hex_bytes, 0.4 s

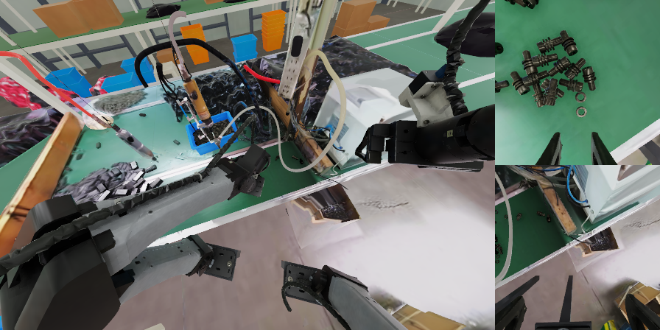R 261 248 167, 10 89 45, 98 -2 -18, 93. L -25 499 215, 11 94 33, 95 0 -32, 29. Camera 550, -7 85 53, 100 8 0

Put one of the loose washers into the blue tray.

8008008008008008000007A98289838077F280CB0A
